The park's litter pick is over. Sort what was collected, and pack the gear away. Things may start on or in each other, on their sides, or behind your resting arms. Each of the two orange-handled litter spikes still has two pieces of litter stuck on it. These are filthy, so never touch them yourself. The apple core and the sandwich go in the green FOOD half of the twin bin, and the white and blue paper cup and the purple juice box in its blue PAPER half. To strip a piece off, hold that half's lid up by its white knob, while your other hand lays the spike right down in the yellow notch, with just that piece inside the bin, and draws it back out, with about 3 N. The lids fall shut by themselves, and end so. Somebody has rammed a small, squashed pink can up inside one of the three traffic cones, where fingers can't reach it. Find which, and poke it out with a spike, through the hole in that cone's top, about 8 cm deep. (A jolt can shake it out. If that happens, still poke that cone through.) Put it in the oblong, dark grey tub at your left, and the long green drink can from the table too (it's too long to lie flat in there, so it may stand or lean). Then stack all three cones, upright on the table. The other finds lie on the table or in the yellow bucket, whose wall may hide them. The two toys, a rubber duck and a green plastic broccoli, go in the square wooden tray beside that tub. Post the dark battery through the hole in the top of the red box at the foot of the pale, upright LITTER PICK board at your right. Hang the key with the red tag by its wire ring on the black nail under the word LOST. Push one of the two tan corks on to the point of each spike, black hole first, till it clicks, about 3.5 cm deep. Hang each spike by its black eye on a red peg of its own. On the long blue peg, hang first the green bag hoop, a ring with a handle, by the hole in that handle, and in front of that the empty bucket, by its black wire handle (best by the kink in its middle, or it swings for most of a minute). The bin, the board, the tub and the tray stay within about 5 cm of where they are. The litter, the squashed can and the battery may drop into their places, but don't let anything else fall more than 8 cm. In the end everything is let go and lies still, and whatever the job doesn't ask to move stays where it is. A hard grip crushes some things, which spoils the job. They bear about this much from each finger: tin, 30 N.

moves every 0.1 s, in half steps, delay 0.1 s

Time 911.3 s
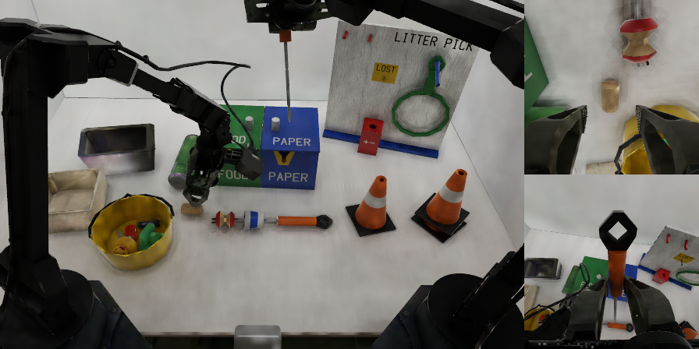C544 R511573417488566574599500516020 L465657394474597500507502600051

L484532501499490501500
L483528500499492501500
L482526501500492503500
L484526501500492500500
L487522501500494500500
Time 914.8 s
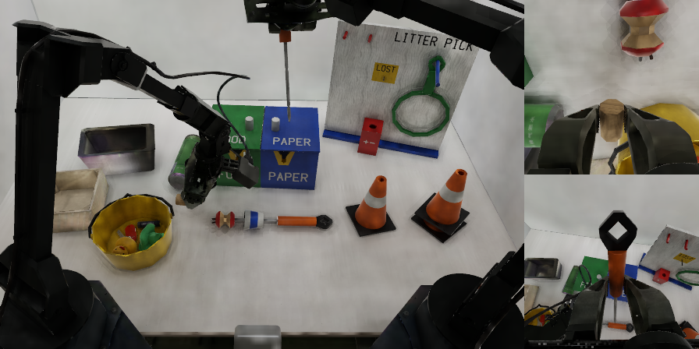C544 R511573417488566574599500516020 L462659393466594499507503600023

L565450512510546518490
L565450515511544517490
L565452512513542518490
L565452512514542520490
L568454509513542521490
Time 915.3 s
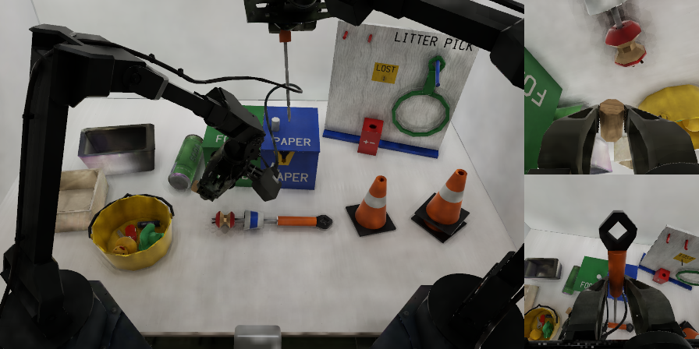C544 R511573417488566574599500516020 L471651394452586518538502593023

L566454508514542523490
L568458506515540524490
L566458505514540526490
L569458505517538526490
L569456505517536526490
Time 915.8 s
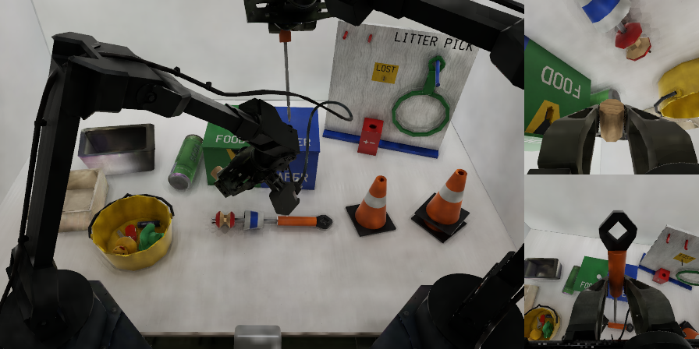C544 R511573417488566574599500516020 L481644395444574537559504581023

L569456505520536526490
L572454502521534527490
L574454500522534526490
L574452500524532527490
L574452500525530526490
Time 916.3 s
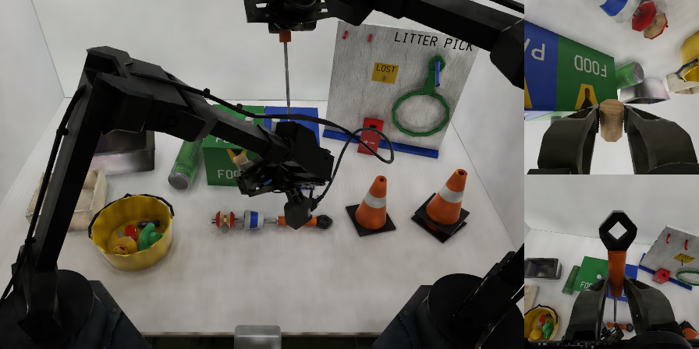C544 R511573417488566574599500516020 L491636396441555559574508566023

L575450499527530527490
L579446498531528526490
L581444496532526524490
L582444495534524523490
L582442495535522521490
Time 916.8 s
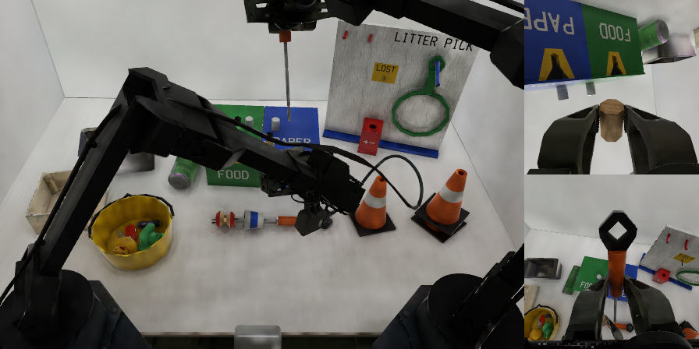C544 R511573417488566574599500516020 L505627397445526579584514553023

L561456493524516513490
L538472493513510504490
L524482493506506500490
L520484494
L518486493
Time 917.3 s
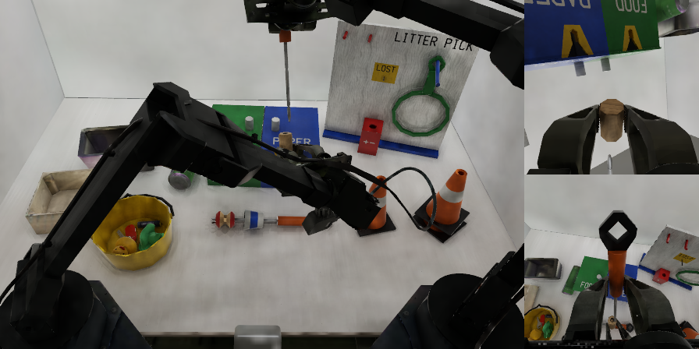C544 R511573417488566574599500516020 L510623397448515584586515550023

L520486492
L514490494
L511492494
L507496496
L503496500
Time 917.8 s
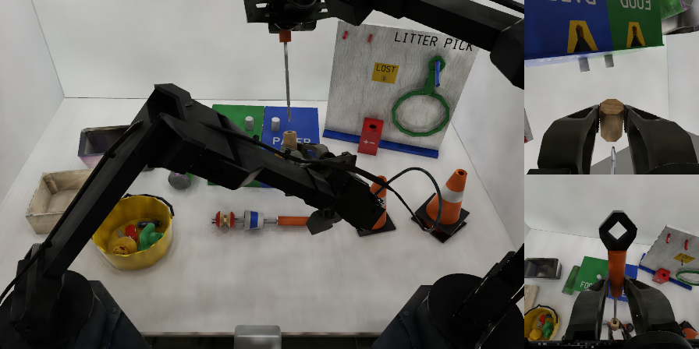C544 R511573417488566574599500516020 L513622397450515585586514548023

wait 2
R500506497
R501512496
R503518494
R501516493
R503508494
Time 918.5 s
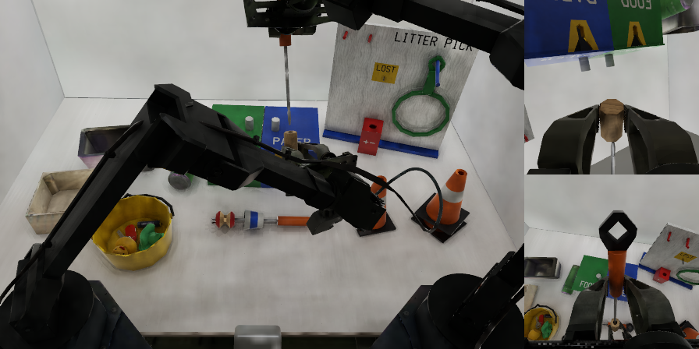C544 R511576417488566574599500516020 L513622397450515585586514548023

R503506494
R503508492
R503508492
R503506492
R501500493
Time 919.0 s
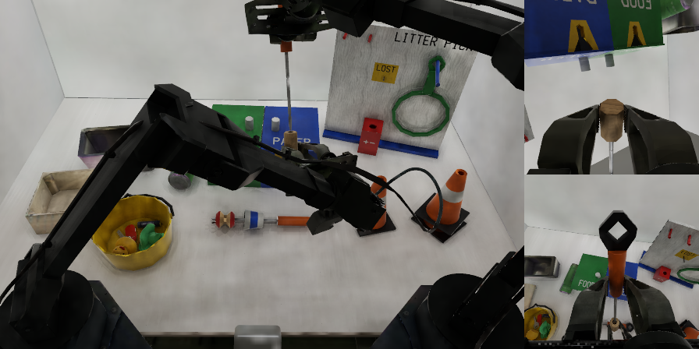C544 R512578416488567574599500516020 L513622397450515585586514548023

R500496494
R499498496
R499498496
R501496496
R501496496
hold
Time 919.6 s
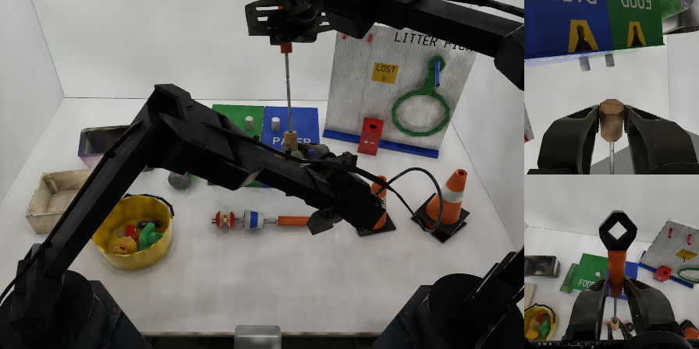C544 R512578415488566574599500516020 L513622397450515585586514548023

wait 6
R500502500
R501506499
R501508499
R500510497
R501510499
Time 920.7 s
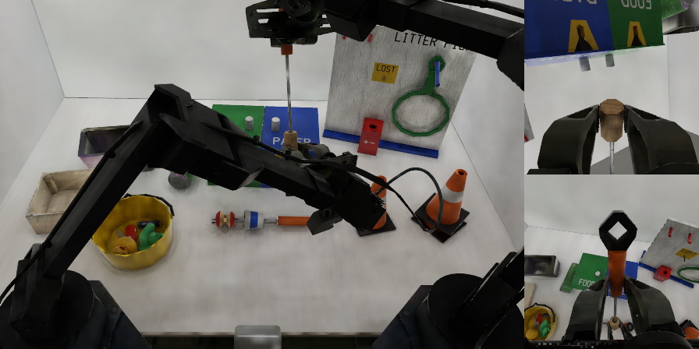C544 R512578415488566574599500516020 L513622397450515585586514548023

R501512499
R499510499
R500508497
R500512494
R500508494
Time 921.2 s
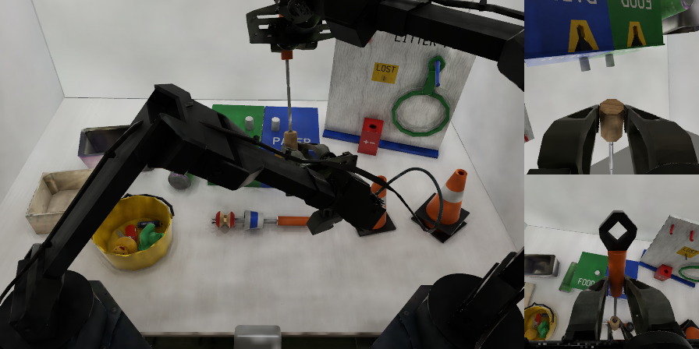C544 R512580415488566574599501516020 L513622397450515585586514548023

R500508494
R500510494
R500508494
R501510493
R500512494
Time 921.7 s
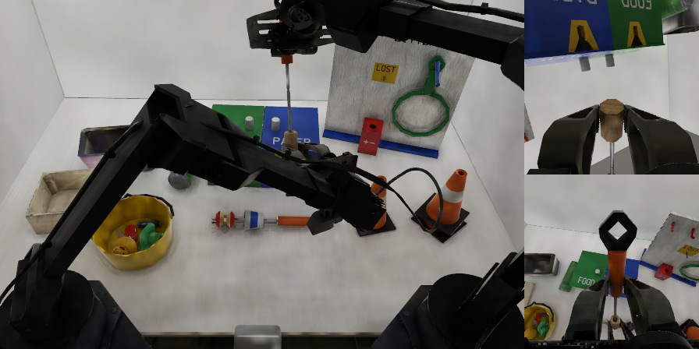C544 R512582414488566574599501516020 L513622397450515585587514548023

R500516494
R500516494
R501510496
R500508494
R500512494
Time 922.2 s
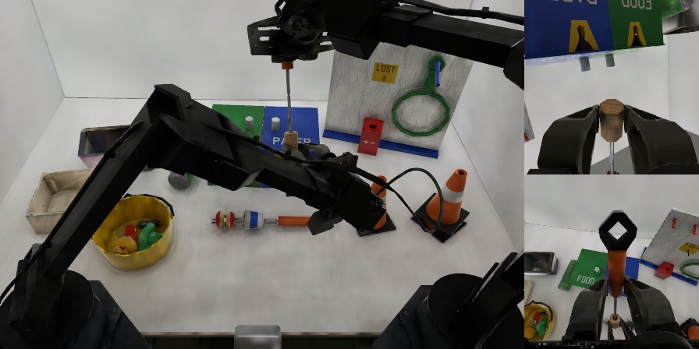C544 R512584413488566574599501516020 L513622397450515585587514548023

R500514494
R500514494
R500510494
R500512494
R500512494
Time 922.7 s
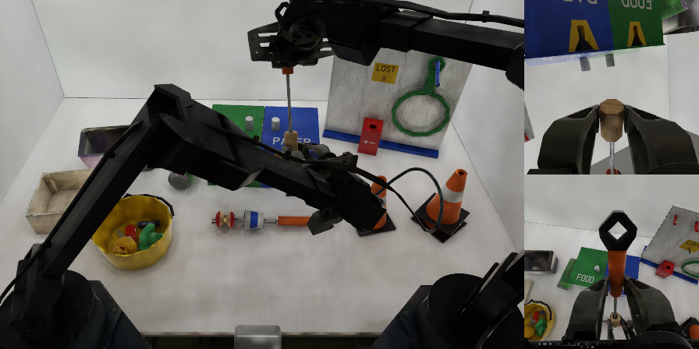C544 R512586412488566574599501516020 L513622397450515585587514548023

R501512496
R500516494
R500516494
R500520494
R500524494
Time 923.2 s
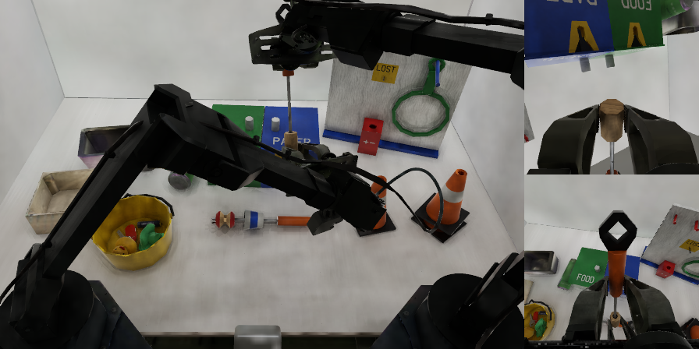C544 R513586411487565575599501516020 L513622396450515585587514548023

R500526492
R500530492
R501530493496500496490
R501536493494500494490
R500538492493500496490
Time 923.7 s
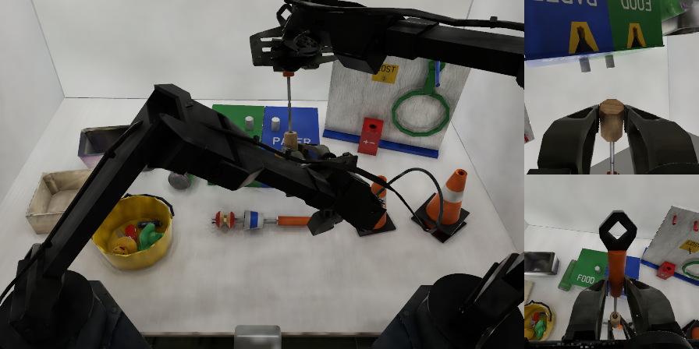C544 R513586410486563577599502516020 L513622396450515585587514548023

R499540490493500496490
R500542489493500496490
R500500500500500500490
R500500500
R500506500
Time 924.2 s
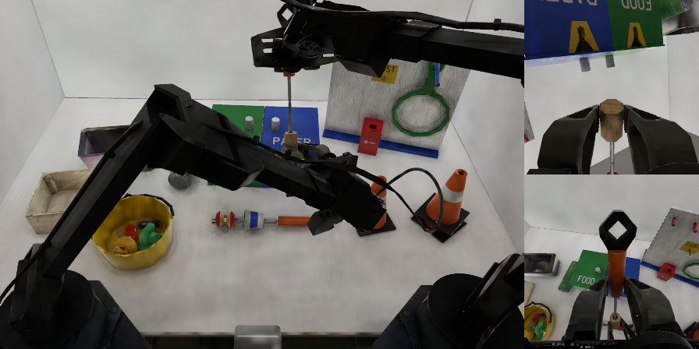C544 R513586410485561578599502517020 L513622396450514585587514548023

R500512500
R500512500
R500510500
R499500504
R499492507
R499492507 L499502499500500500521
R500496508 L499502499499498499521
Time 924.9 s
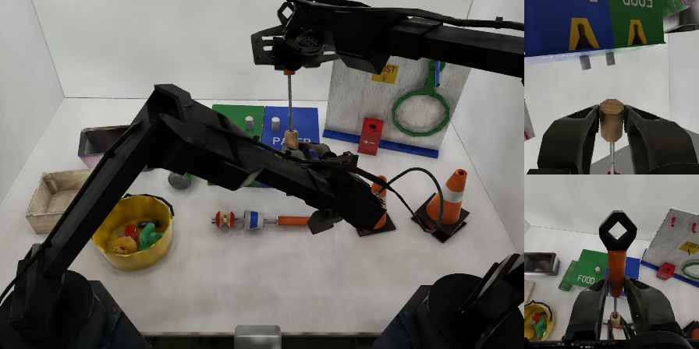C544 R513585410486562577599502517020 L513621397450514586587513548024

R500498508 L497504500499498499517
R500498508 L500506497
R500496508 L501504496
R497496508 L500504497
R499496507
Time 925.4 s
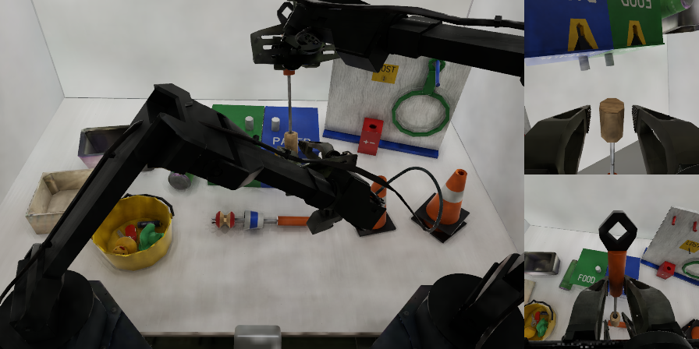C544 R513585410486563576599502517020 L513622397450514585586513549043

R501498504 L513496470
R503498503 L523492444
L533490431
L510492425
L481494426
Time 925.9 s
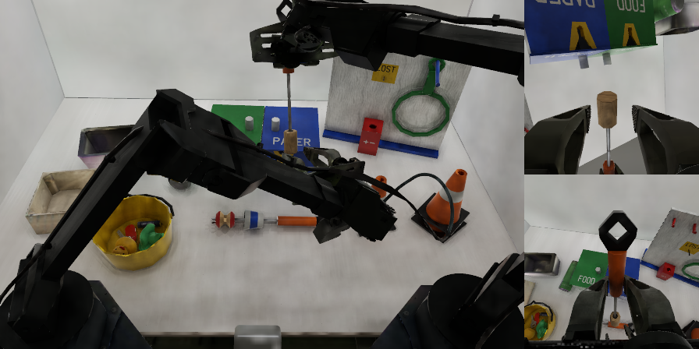C544 R513585411486563577599502517020 L515620389449515585586513549043

L464496438499502499500
L451496442
L441498443500500503500
L442500447
L462504464
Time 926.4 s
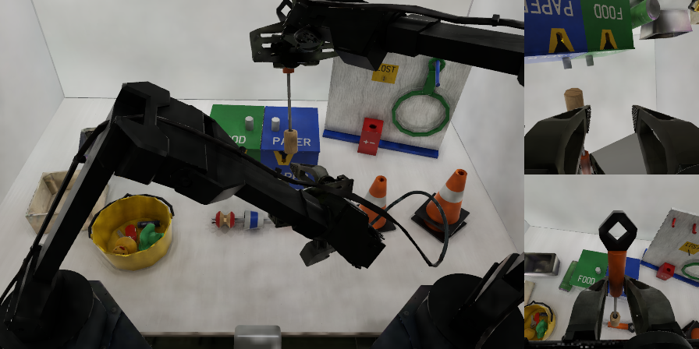C544 R513585411486563577599502517020 L505619376449516585586512549043

L482504481
R527486502508508500490 L492504491
R555474502516516499490 L496502493
R576466501518522499490 L496502493
R586476505520524494490 L497502494
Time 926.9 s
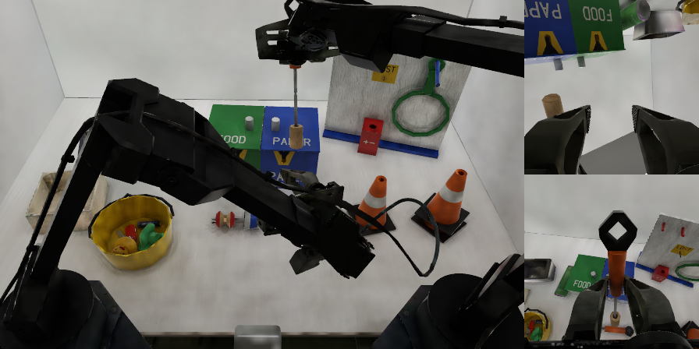C544 R519581412492557582600500509020 L503619374449515585586513549043

R590488512520528489490 L500502494
R571494509516522490490
R554506512513518493490
R545516517513518496490
R539538531511518494490
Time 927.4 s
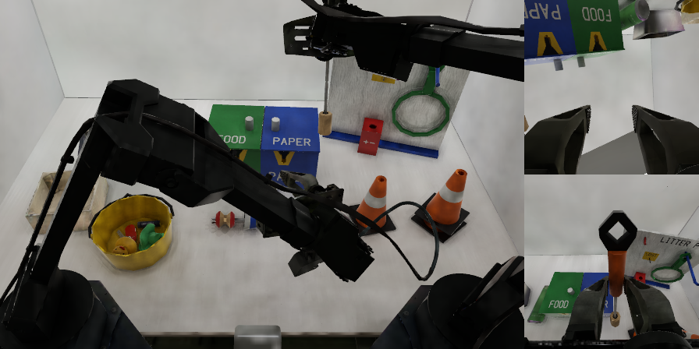C544 R531579415507547588600497494020 L503619374450515585586513549043

R536562543509520492490
R532572547507520490490
R528574548507516490490
R522574548509512492490
R521576547509510492490
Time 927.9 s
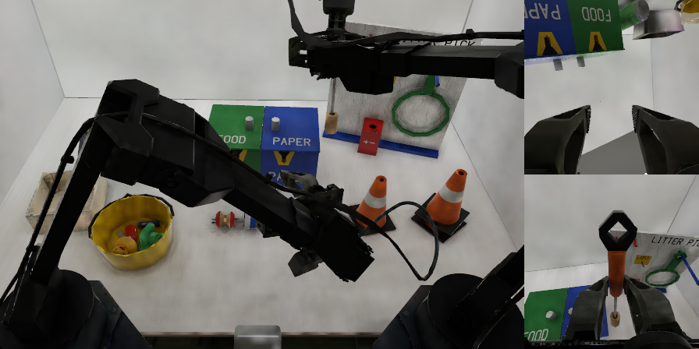C544 R537590425521539590598495479020 L503619374449515585586513549043

R515552530504506493490
R515552530503506494490
R517556537506506497490
R519564545509506497490
R515540533507506499490
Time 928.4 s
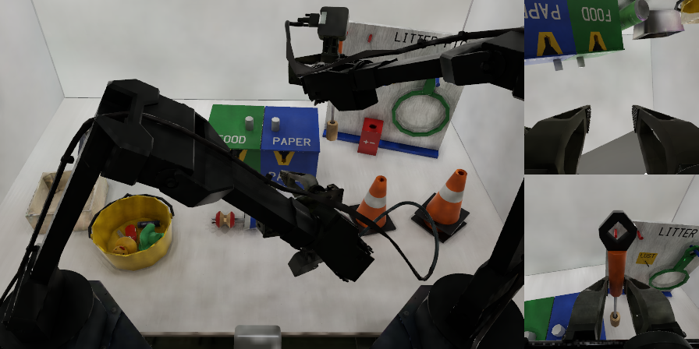C544 R539603434526534590596494474020 L503619374449515585586513549043

R514538534508504500490
R511540537511502503490
R512542538510502501490
R515534533508502503490
R510520518506502500490
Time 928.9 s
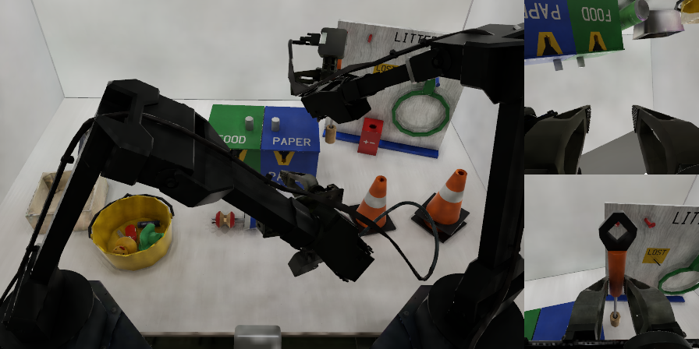C544 R541615444527529592596497472020 L503619374449515585586513549043

R510512518506502500490
R508504520506502503490
R511504520
R510504516
R508502514
